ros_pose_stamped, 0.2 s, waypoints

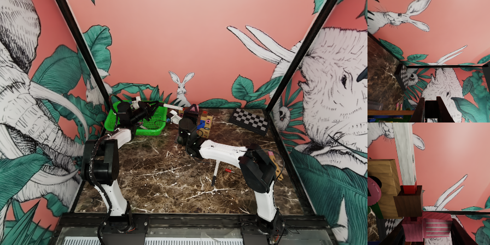R 447 2 292, 96 -27 1, -1 -1 100, 56. L 509 195 277, 70 -72 0, -1 0 100, 16. Camera -122 54 879, 64 0 -77, 1 -100 1
right_pose: {position: {x: 0.4472, y: 0.0019, z: 0.2917}, orientation: {x: 0.564, y: 0.424, z: 0.431, w: 0.563}}
right_gripper: {position: 0.0556}
left_pose: {position: {x: 0.5094, y: 0.1951, z: 0.2766}, orientation: {x: 0.655, y: 0.264, z: 0.269, w: 0.654}}
left_gripper: {position: 0.0156}

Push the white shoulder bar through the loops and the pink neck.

right_pose: {position: {x: 0.4472, y: 0.0019, z: 0.2917}, orientation: {x: 0.564, y: 0.423, z: 0.431, w: 0.563}}
right_gripper: {position: 0.0533}
left_pose: {position: {x: 0.5058, y: 0.1861, z: 0.2785}, orientation: {x: 0.659, y: 0.257, z: 0.266, w: 0.655}}
left_gripper: {position: 0.0105}
